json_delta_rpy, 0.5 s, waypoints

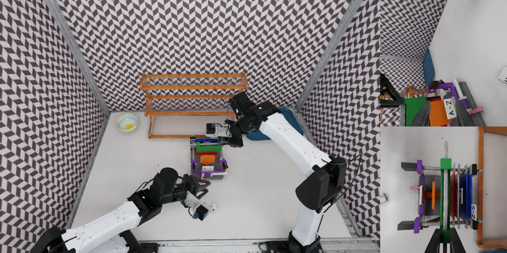R 353 -49 216, 13 48 -87, 99 1 16, 14. L 185 19 170, 30 -87 -39, -42 25 -87, 33. Camera -104 64 875, 64 1 -77, -1 -100 -2

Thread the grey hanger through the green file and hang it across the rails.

{"right": {"position": {"x": -0.1, "y": 2.1, "z": -6.7}, "rotation": {"roll": 0.9, "pitch": 1.8, "yaw": 0.5}, "grip": 0.00}, "left": {"position": {"x": 0.0, "y": 0.0, "z": -0.1}, "rotation": {"roll": -0.1, "pitch": 0.0, "yaw": 0.1}, "grip": 0.36}}
